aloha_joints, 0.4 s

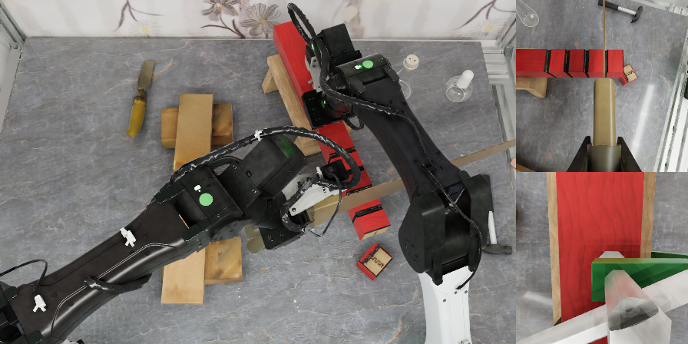R joints 21 130 122 -62 1 2, 487 -117 124, 31 11 -94, 33 -94 0, 50. L joints -54 97 95 -52 11 14, 242 -63 240, 19 -56 -81, -94 -33 0, 25. Camera -1 -1 958, 40 1 -92, 1 -100 -1
[-0.937, 1.698, 1.658, -0.916, 0.184, 0.252, 0.26, 0.372, 2.268, 2.129, -1.084, 0.009, 0.032, 0.54]

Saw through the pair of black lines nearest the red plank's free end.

[-0.957, 1.833, 1.848, -1.203, 0.124, 0.270, 0.16, 0.372, 2.280, 2.125, -1.080, 0.010, 0.035, 0.09]
